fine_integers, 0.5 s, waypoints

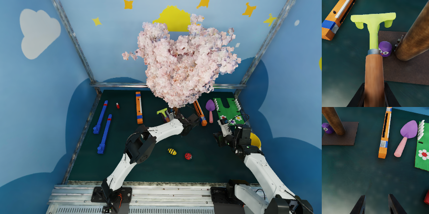R 294 -272 123, 72 25 -65, 33 -94 0, 33. L 386 -1 86, 66 33 -67, 44 -90 -1, 22. Camera -126 62 870, 64 0 -77, 1 -100 1
29366,-27181,12342,-26950,-4582,-12471,3280,38560,-82,8591,-26389,-6118,-11643,2192

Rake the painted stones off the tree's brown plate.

29366,-27181,12343,-26945,-4586,-12491,3344,38539,-483,6790,-27430,-6115,-10125,0
